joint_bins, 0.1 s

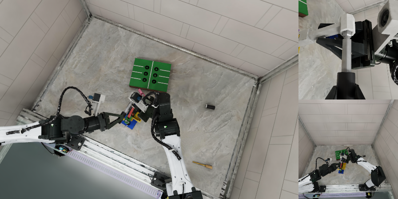R joints 33 86 63 -17 -40 -28, 283 7 224, 14 85 -50, -99 17 1, 24. L joints -59 51 40 -8 -11 -75, 192 31 274, 63 -71 -32, -5 -45 89, 21. Camera 128 -128 1012, 24 10 -97, 40 -92 0

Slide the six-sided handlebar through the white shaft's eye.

128 128 128 128 128 128 60 130 129 129 128 131 128 0
